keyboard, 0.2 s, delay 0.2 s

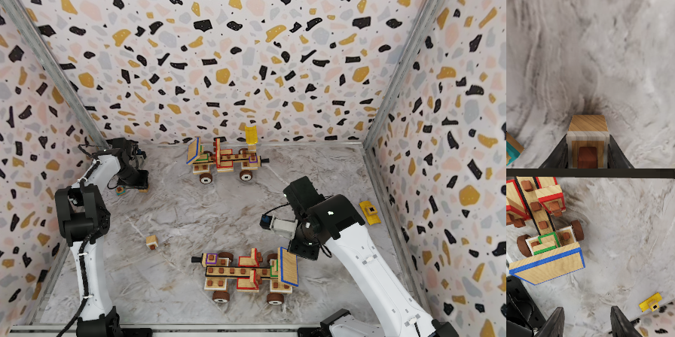R 99 683 312, -11 97 24, 31 -19 93, 45. L -462 880 643, 3 97 25, 99 0 -11, 30. Camera 907, -2 77 63, 100 3 0

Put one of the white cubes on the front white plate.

L> d10 r41 s1 i1 x30
